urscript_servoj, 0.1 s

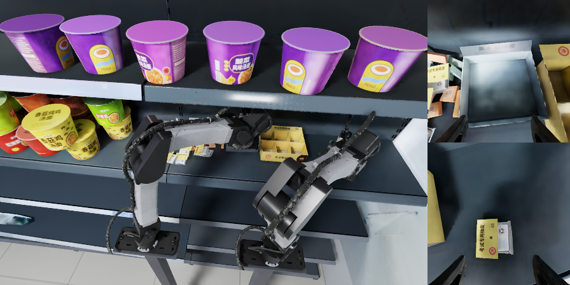R joints -46 71 53 -37 -16 -23, 258 -402 47, 59 -21 -78, -31 -95 2, 75. L joints -52 101 83 -38 -34 -39, 346 -89 71, 73 -2 -68, -4 -100 -1, 71. Camera -277 -49 657, 71 8 -70, 11 -99 0
servoj([-0.8057, 1.2432, 0.9286, -0.6386, -0.2870, -0.4053]) # right
rq_move(51) # right
servoj([-0.9100, 1.7657, 1.4563, -0.6678, -0.5964, -0.6812]) # left
rq_move(61) # left

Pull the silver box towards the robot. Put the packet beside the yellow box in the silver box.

servoj([-0.8045, 1.2307, 0.9215, -0.6558, -0.2991, -0.3962]) # right
rq_move(52) # right
servoj([-0.8717, 1.8961, 1.5869, -0.7210, -0.5412, -0.7054]) # left
rq_move(63) # left
